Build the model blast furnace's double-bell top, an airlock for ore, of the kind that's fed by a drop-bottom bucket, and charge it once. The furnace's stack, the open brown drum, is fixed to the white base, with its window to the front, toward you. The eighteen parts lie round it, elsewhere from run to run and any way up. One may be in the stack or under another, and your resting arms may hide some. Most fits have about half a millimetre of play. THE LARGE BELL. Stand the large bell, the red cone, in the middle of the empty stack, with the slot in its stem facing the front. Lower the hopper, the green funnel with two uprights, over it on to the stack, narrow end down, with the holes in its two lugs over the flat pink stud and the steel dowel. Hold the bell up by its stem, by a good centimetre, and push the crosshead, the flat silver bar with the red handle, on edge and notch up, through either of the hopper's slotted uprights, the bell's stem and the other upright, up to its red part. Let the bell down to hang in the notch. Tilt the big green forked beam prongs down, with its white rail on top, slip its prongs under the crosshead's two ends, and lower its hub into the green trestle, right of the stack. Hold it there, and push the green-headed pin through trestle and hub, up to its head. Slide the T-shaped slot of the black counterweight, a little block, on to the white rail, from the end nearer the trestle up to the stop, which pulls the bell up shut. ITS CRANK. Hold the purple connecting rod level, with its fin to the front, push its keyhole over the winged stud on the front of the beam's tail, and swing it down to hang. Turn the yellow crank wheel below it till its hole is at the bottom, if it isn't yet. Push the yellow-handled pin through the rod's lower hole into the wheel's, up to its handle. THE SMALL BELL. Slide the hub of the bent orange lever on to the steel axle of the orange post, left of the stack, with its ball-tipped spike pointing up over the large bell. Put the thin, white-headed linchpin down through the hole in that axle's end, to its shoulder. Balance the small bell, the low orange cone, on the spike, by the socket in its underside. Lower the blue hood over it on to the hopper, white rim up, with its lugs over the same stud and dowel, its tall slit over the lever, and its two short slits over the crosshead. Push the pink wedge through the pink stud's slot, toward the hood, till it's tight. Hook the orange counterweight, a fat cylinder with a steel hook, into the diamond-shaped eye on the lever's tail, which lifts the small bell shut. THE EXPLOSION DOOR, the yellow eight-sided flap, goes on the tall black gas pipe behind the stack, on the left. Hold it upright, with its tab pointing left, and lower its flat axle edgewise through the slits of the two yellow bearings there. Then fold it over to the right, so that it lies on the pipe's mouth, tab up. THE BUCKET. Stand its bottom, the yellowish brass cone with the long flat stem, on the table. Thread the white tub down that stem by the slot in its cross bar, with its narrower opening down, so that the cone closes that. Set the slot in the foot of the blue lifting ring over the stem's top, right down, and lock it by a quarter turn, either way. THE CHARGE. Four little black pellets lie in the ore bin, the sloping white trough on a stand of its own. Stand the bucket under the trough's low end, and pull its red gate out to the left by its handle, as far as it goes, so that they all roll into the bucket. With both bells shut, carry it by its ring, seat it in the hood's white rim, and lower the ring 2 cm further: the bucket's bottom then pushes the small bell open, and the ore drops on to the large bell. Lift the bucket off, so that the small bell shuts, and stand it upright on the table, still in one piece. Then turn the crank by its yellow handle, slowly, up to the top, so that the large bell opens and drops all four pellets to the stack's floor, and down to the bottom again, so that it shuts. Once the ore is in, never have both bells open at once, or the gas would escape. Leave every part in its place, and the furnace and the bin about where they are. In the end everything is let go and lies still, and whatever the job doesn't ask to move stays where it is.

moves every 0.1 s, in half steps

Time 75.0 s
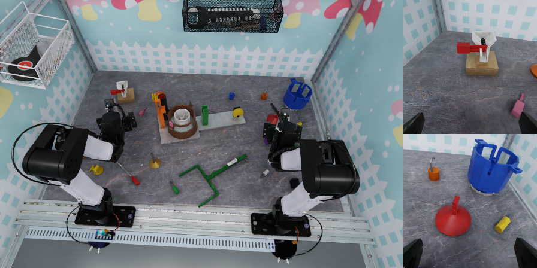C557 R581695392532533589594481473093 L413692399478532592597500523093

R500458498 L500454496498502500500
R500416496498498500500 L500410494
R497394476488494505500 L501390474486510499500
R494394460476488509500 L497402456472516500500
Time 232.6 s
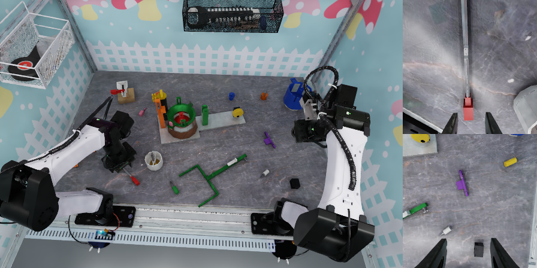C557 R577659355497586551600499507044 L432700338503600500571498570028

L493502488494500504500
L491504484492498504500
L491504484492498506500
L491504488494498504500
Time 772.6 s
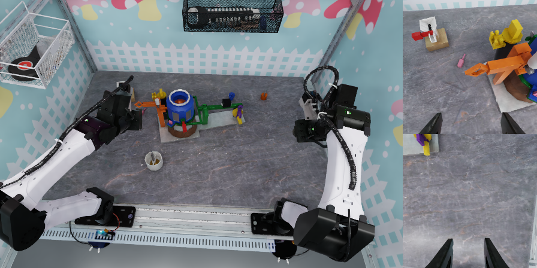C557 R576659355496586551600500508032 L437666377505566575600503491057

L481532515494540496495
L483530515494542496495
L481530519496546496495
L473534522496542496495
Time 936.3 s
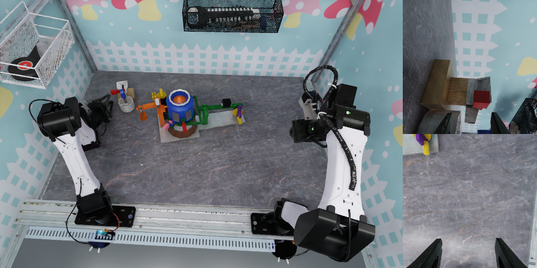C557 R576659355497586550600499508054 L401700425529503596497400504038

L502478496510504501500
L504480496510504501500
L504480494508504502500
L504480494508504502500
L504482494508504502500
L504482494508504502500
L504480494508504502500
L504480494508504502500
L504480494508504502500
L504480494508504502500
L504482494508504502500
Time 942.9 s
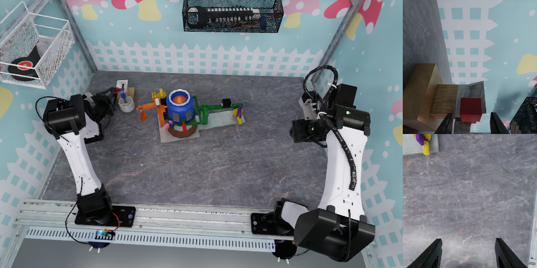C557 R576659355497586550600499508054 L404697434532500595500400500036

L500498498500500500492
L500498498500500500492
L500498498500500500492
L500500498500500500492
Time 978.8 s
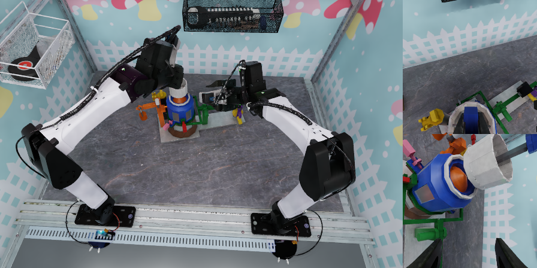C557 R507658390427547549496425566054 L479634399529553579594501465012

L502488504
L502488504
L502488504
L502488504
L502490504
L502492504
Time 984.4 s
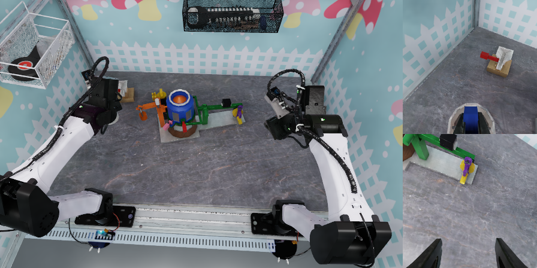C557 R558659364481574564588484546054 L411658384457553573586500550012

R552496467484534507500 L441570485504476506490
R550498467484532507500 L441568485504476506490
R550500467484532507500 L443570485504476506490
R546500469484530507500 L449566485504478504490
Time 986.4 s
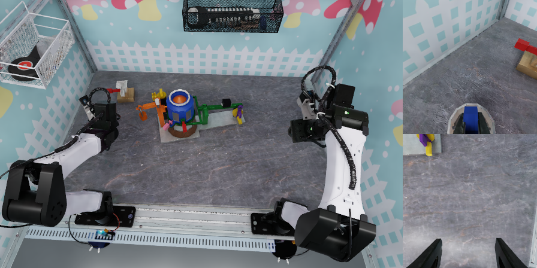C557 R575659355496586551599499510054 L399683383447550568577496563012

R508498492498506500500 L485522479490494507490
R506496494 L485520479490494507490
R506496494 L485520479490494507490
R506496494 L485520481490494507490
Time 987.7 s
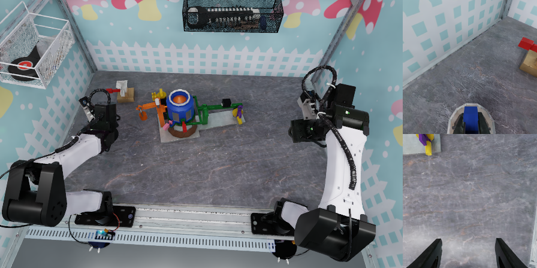C557 R575659355496586551600499510054 L399683382445550567576497564012

R506498496 L491514486492496504490
R506498496 L491514486492496504490
R506498496 L491514486492496504490
R504498498 L491514486492496504490
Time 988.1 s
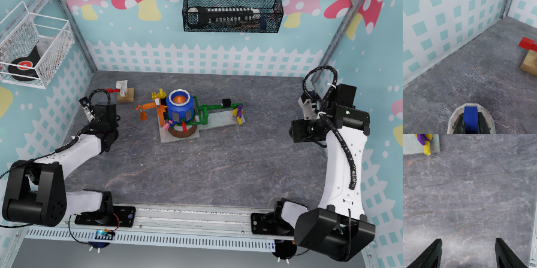C557 R576659355496586550600500509054 L399684382445550567576497564012

L491514486492496504490
L491514486492496504490
L491514486492496504490
L491514486492496504490
L491512486492496504490
L493512488492498504490
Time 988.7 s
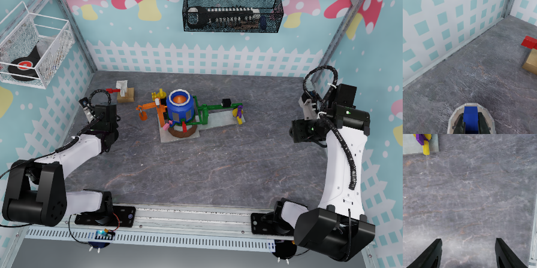C557 R576659355497586550600499508054 L398684382444550566576498565012

L495508490494498504490
L498508494
L498506494
L498506496
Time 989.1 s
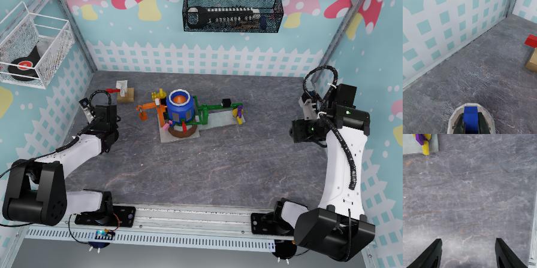C557 R576659355497586550600499508054 L398685381443550565575500566012

L500504496
L500504496
L500504496
L500504496
L500504496
L500504496
L500504496
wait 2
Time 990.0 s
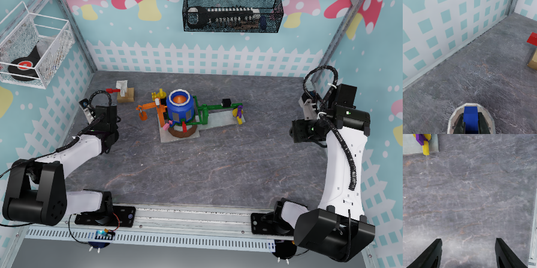C557 R576659355497586551600499508054 L397685380443551564575501566012

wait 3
L500504500
L500510500
L500514502
L500512504
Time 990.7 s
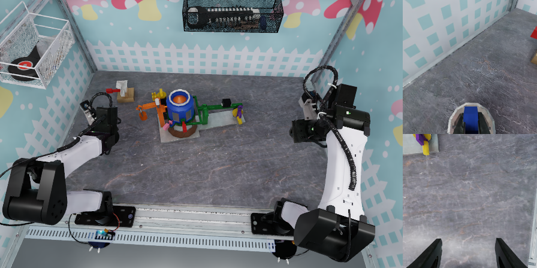C557 R576659355497586551600499508054 L397687379443552563575503566012

L500510508
L502508508506500498490
L502502508506500498490
L502502508
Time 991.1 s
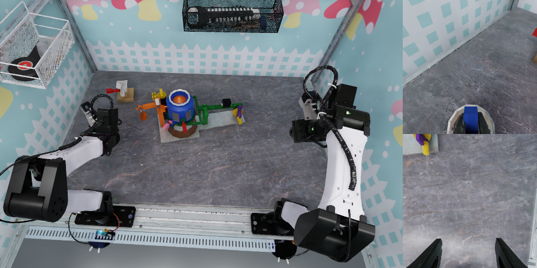C557 R576659355497586551600499508054 L397689380442551563575502566012

L502502506
L502502506
L502502504
L502502504
L504502504
L502502504
L502502504
L502502504
L502502504
L502502504
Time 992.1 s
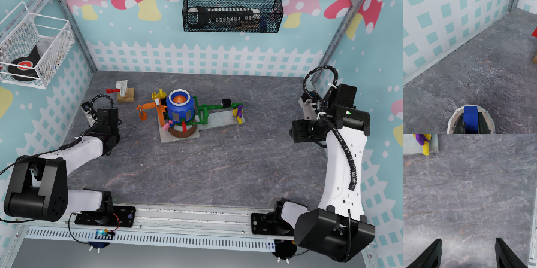C557 R576659355497586551600499508054 L397689380442551564575502566012

L502502504
L502502504
L502502504
hold
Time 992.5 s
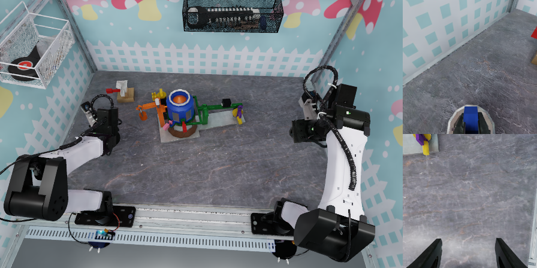C557 R576659355497586551600499508054 L397689380442551564575501566012

hold
L500500498
L500500496498500500490
L500500496498500500528
L500500498498500500528
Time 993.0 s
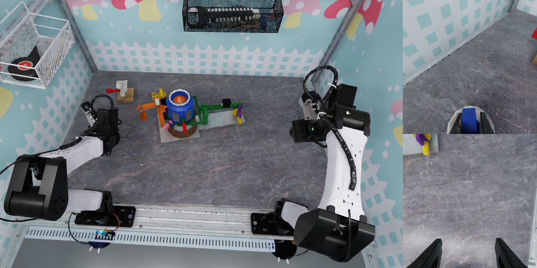C557 R576659355497586551600499508054 L397689380442551564575501567027

L500500498498500500522
hold
hold
hold
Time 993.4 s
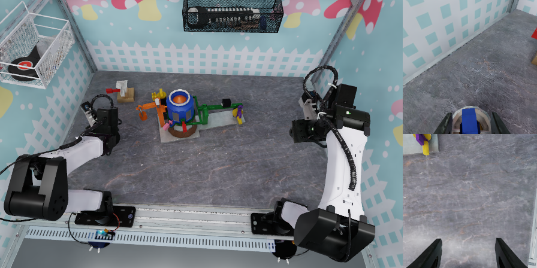C557 R576659355497586551600499508054 L397689380442551564575501567038

hold
hold
hold
hold
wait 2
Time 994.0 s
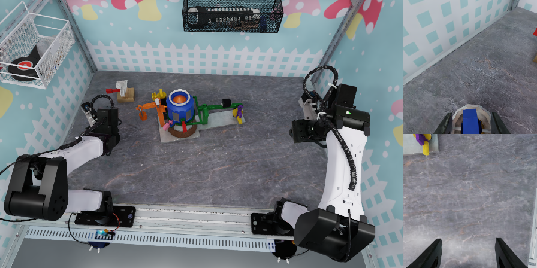C557 R576659355497586551600499508054 L397689380442551563575502566038

L500496502
L500496502
L500496502
R483520515512498501494 L512484491
R468540530522498505494 L521472481
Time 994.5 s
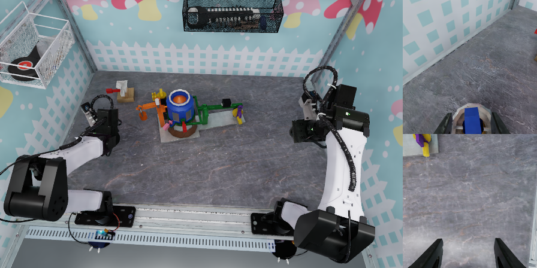C557 R575660355497585552600499508051 L397689379442552563575503566038

R458554538528496504500 L525462475
R457554553532498506500 L526458472500500500500
R460548566540500506500 L522464469
R464542568540502504500 L520470467494500502500
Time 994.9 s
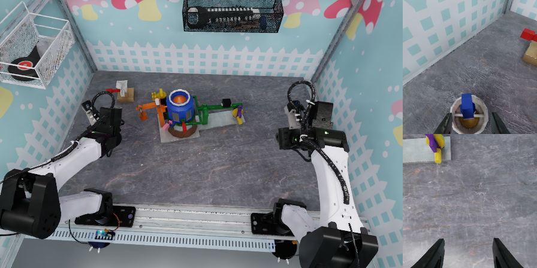C557 R567671359491578562599501512049 L402682376444551565576501565038

R464540570542502504493 L512480473484506501500
R464534574546504505493 L503486482474514501500
R472526564542504504500 L501492490474516501500
R470524564544504505494 L504496494470522500500
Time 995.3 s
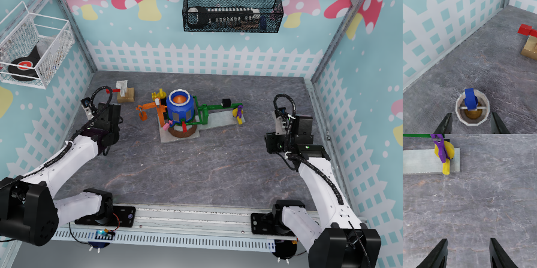C557 R560681365488569572599502515041 L403679374447556563579506561038

R466520570548504505494 L508500496468526498500
R466522564546502505500 L508498498470526496500
R464526564546502505500 L512496495470530496500
R464520568550504505500 L516498493470532496500
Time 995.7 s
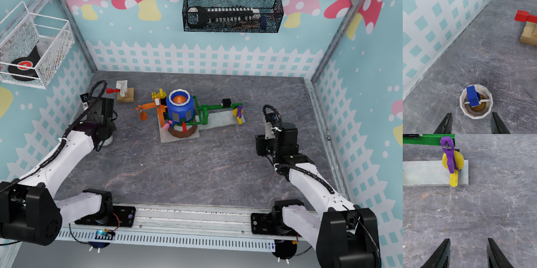C557 R553691372485557581598502517037 L402677373453565560584513552038

R462514566550504507500 L516498491472532494500
R462510568552504507500 L517494489472534494500
R462498574559504509500 L519490487471536492500
R466486570557504509500 L519490489473536491500
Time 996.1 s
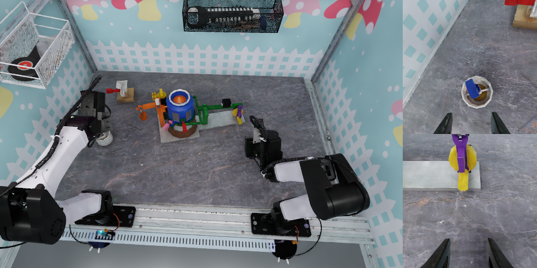C557 R546704379483549586598500519037 L403674372463573557591516539038

R472472570555504511500 L523486485475540489500
R474458574553504511500 L527484478473546488500
R480454569545504509500 L531478474473550486500
R484454563535504508500 L534472470475552483500
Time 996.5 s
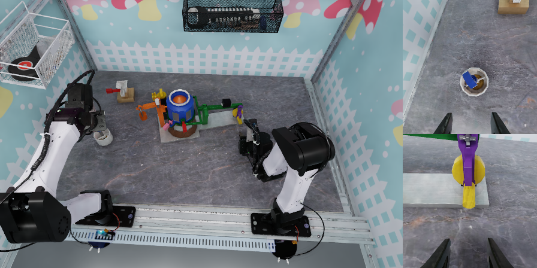C557 R542706388482535592598500519037 L403670370476581554597514521038

R491456545526504507500 L540472468479552483500
R495472526518502505500 L542474466483550481500
R501490510510502503500 L537486474487538485500
R502498502 L535486478491534486500
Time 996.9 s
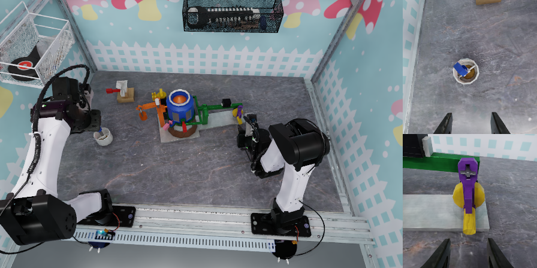C557 R541702393482527595598500519037 L406665366491586551600509503038

R502496502 L535484480493532486500
R502494502 L529482484495526488500
L525480489497524488500
L523484489497522488500
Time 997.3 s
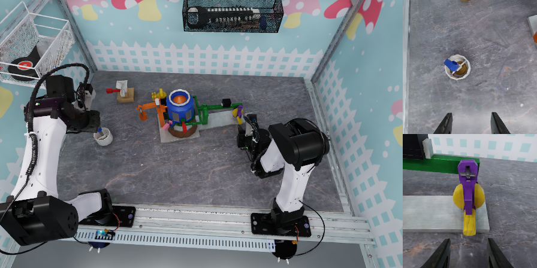C557 R541702393482527595598500519037 L408662364499587549600505493038

L521486489497520488500
L522490493497518490500
L522490495497518490500
L522488495499518490500
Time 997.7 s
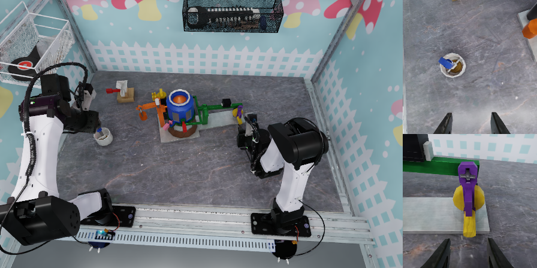C557 R541701394482525595598501518037 L409661362504588548599502487038

L518488497500514492500
L518490497500512492500
R502504498 L516494499500510492500
R502506496 L514496501500508494500
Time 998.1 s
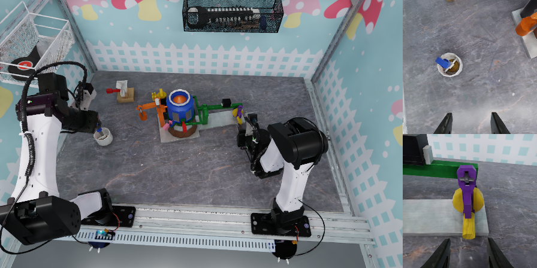C557 R541701394482524595598501518037 L410660362507588547599501483038

R502506496 L510498503502506494500
R500504496 L510498505502506494500
R502504496 L510496505502506494500
R500504496 L510496505502506494500
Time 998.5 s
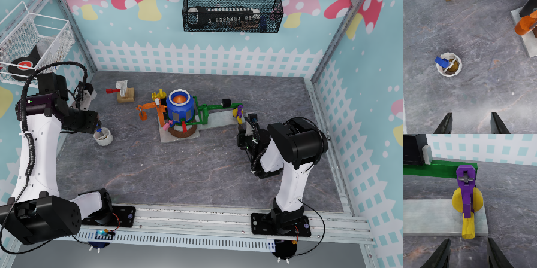C557 R541701394483524596598501518037 L410660361507588547598501483038

R500504496 L510496505502506494500
R500504496 L510496505502506494500
R500504496 L510496505502504494500
R500504496 L510496505502504494500
R500506496 L510496505502504496500
R500504496 L510496505502504496500
R500504496 L510496505502504496500
R497512512 L508496506502504496500
R495520524 L508496506502504496500
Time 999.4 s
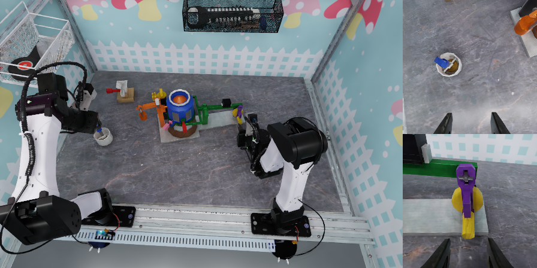C557 R541702394483525595598501518037 L410660362508588547598501482038

R494522532 L508496506502504496500
R492512535 L508496506502504496500
R492502531 L508498506502504496500
R491498527 L506498504
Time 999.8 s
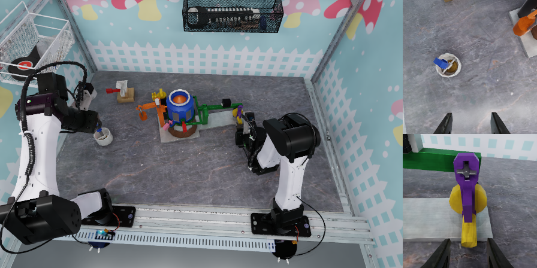C557 R540705399483526595598501518037 L411660362509588547598500482038

R495500520 L506498504
R495502518 L506498504
R495504518 L506498504
R495504520 L506498504
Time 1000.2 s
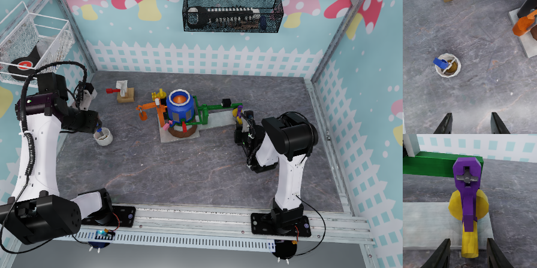C557 R539705401483525595598501518037 L411660362509588547598500482038

R495504520 L506498504
R497506516 L504498502
R499506510 L502498502
R500508506 L502498502
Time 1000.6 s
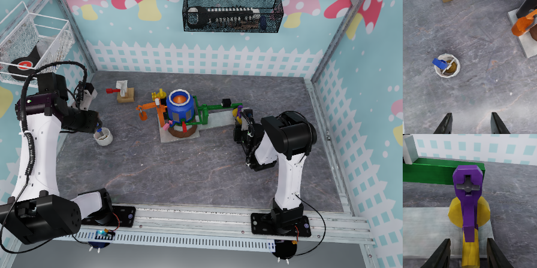C557 R539704403483524596598501518037 L411660362509588547598499481038

R500508504 L504498502
R500508504 L504498502
R500508504 L504498502
R500508504 L504498502
R500508504 L504498502
R500506504 L502498502
R500504504
R500504504 L502498502
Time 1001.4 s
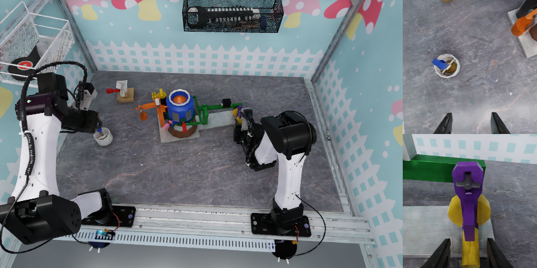C557 R539705403483524595598501518037 L411660362510588547598499481038

R500504504 L504498502
R500504504 L504498502
R500504504 L504498502
R500502504
R500502504
R502502502
R502504502
R502504502
R502504502
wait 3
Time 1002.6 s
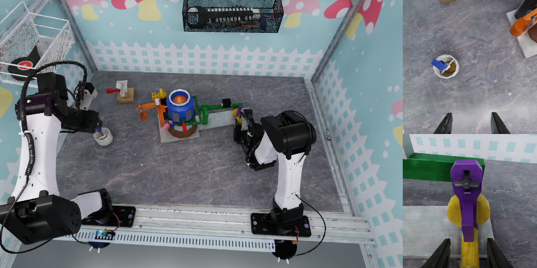C557 R539705403483525595598501517037 L411659362510588547598499481038

hold
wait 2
R498500500500498500495
R500500500500498500495
R500498500500498500495
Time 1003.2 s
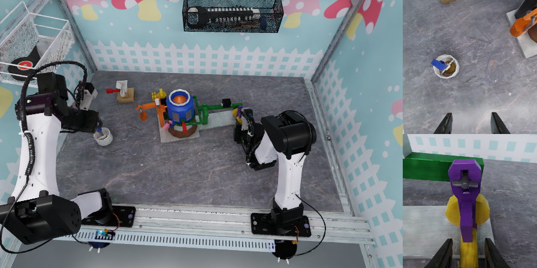C557 R539706403483525595598501518033 L411659362510588547598499481038

R500498500500498500495
R498498500500498500495
R498498500500500500495
R498498500502500500495
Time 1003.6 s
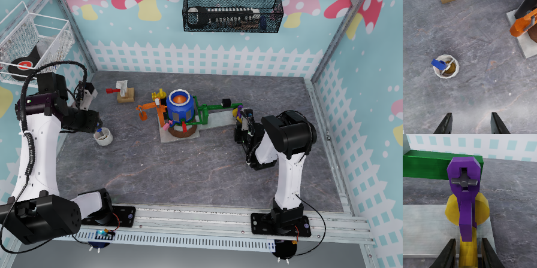C557 R539706403482525595598501518026 L411659362510588547598499481038

R498496500502500500495
R498496500502500500495
R498494500502500500495
R498494500502500500495
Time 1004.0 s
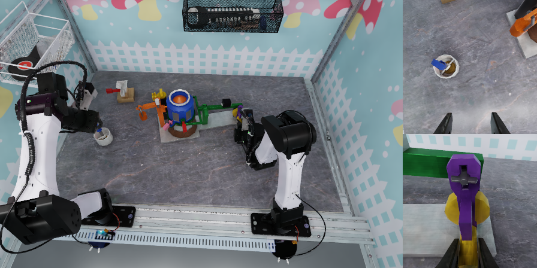C557 R539706403482526595598501518019 L411659362510588547598499481038

R498494500502500500495
R498494500502500500495
R498494500502500500495
R498494500502500500495
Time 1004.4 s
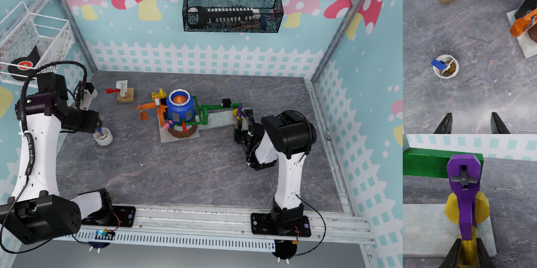C557 R539706403482526595598501518016 L411659362510588547598499481038

R498494500502500500495
R498494500502500500509
R500494500
R500494500
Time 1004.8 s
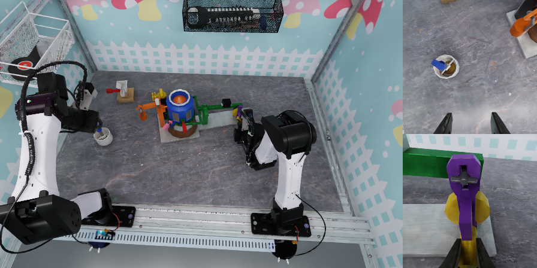C557 R539706403482526595598501518015 L411659362510588547598499481038

R500494500
R498494500
R498494500
R500494500
R500494500
R500494500
R498494500
R500494500
R500494500
R500494500
R504496502
R510496501
R512496503
R514494503
R514492503
R516490503504502500500
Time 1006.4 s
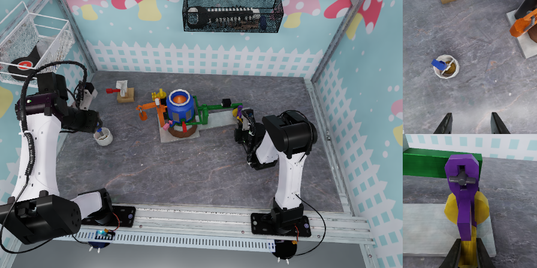C557 R539706403480526595598502520016 L411659362510587547598499481038

R518488503
R520486503506502500500
R520484503506504500500
R522482505508504500500
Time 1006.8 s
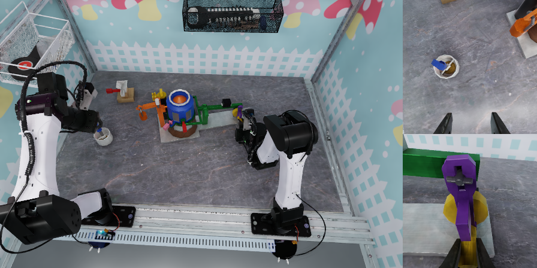C557 R540706403479526594598502521016 L411659362510587547598499481038

R522480505508506500500
R522476505510506499500
R522474505510506499500
R522472505512506501500
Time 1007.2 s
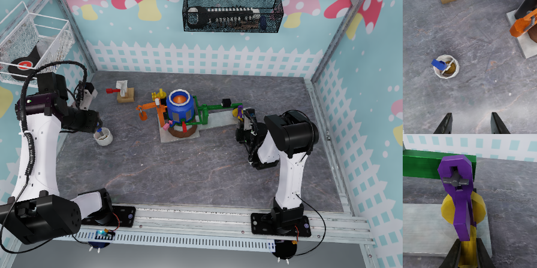C557 R540706403479525594598502521016 L411659362510587547598499481038

R520470505512506501500
R520468503514506501500
R518466503514506501500
R516462503516506501500
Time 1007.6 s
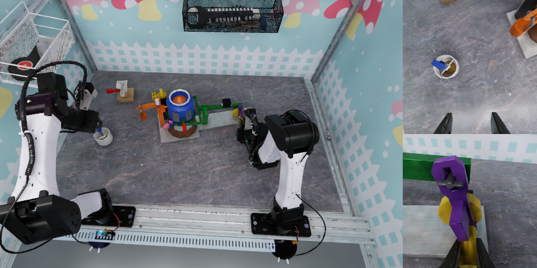C557 R541705404479524595598502521016 L411659362510587547598499481038

R514462503516504501500
R514460503516504501500
R512458501518504501500
R510456501518504503500
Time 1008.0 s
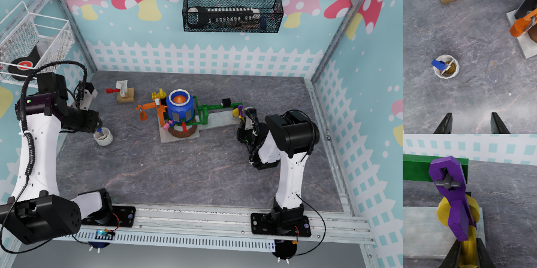C557 R542705404480523595598502520016 L411659362510587547598499481038

R508454502518504503500
R504454500518504503500
R502454500518502503500
R500454500518502503500
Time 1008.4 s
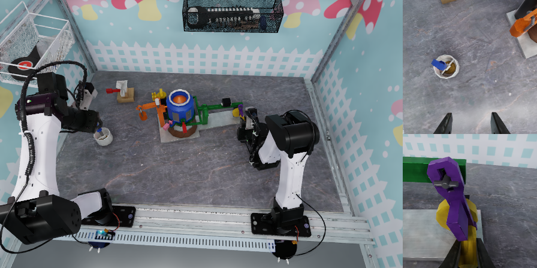C557 R542704404480521596598502520016 L411659362510587547598499481038

R500454500518502503500
R498452500518502503500
R496452498518502503500
R494452498518502503500
